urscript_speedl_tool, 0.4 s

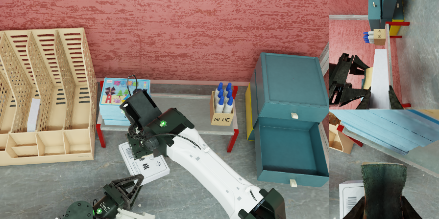R -36 742 416, -19 90 40, 91 1 41, 47. L -49 766 318, 69 5 73, -3 100 -3, 23. Camera 925, 2 82 58, 100 -2 0

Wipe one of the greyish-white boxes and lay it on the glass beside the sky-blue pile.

speedl(in_tool([-0.121, 0.015, -0.076, -0.04, 0.05, 0.08]), a=5) # right
rq_move(141) # right
speedl(in_tool([-0.008, 0.000, 0.018, 0.00, 0.07, 0.00]), a=5) # left
rq_move(255) # left
